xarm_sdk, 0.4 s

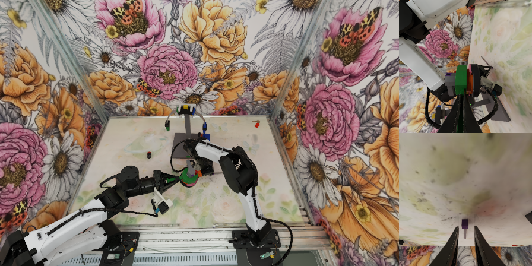R 310 -120 29, 4 -34 -94, 99 10 0, 27. L 178 34 217, 32 -92 -24, -5 23 -97, 7. Camera -140 -58 887, 64 -1 -77, -1 -100 0
right.set_servo_cartesian([310.0, -120.3, 29.4, 179.9, 19.7, 95.8])
right.set_gripper_position(244)
left.set_servo_cartesian([177.9, 34.3, 216.9, -103.6, 1.5, -161.0])
left.set_gripper_position(64)

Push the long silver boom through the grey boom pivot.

right.set_servo_cartesian([307.6, -129.5, 16.4, 180.4, 21.1, 95.4])
right.set_gripper_position(236)
left.set_servo_cartesian([177.9, 34.3, 216.7, -103.7, 1.5, -161.0])
left.set_gripper_position(0)
